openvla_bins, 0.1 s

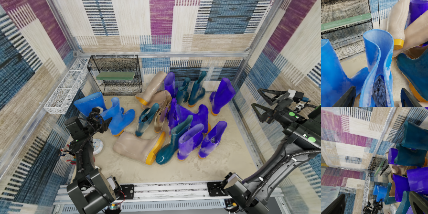R 388 -32 536, -47 -63 62, 28 55 78, 91. L -315 54 780, 37 -52 77, 89 43 -15, 62. Camera 876, 0 -63 -77

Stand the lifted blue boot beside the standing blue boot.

128 128 128 128 128 129 254 127 127 121 128 128 128 172
